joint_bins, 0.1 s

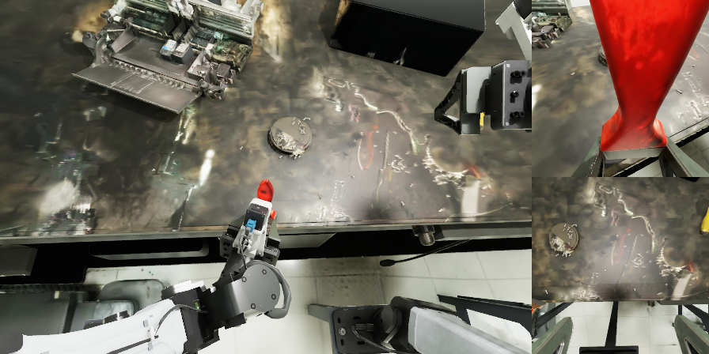R joints -13 77 99 -85 -5 -12, 271 -280 299, 45 -1 -89, -1 -100 1, 92. L joints -71 81 12 38 -45 -25, 206 -2 65, 86 -34 -37, -36 -93 2, 47. Camera 69 11 568, 41 -4 -91, -4 -100 3

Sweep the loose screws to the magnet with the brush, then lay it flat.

128 128 128 128 128 128 255 134 141 131 145 136 136 3
